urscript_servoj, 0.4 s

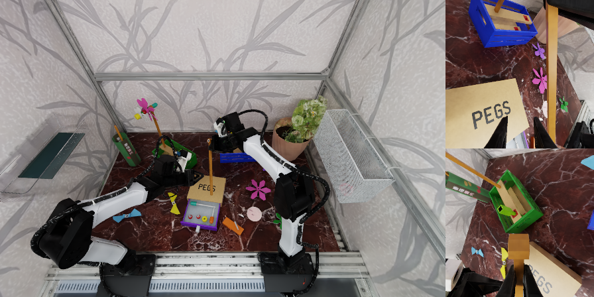R joints 28 109 99 -39 -25 25, 416 -10 231, 34 64 -69, 32 -77 -56, 8. L joints -30 81 44 4 23 -31, 314 43 166, 46 -72 -52, -39 -69 61, 25. Camera -134 -61 878, 65 0 -76, -1 -100 0
servoj([0.4858, 1.8999, 1.7256, -0.6862, -0.4347, 0.4288]) # right
rq_move(232) # right
servoj([-0.5296, 1.4193, 0.7716, 0.0620, 0.3929, -0.5403]) # left
rq_move(185) # left

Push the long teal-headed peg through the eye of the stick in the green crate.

servoj([0.4747, 1.8655, 1.7217, -0.6723, -0.4628, 0.4119]) # right
rq_move(255) # right
servoj([-0.6238, 1.4362, 0.7261, 0.0320, 0.2513, -0.2585]) # left
rq_move(183) # left
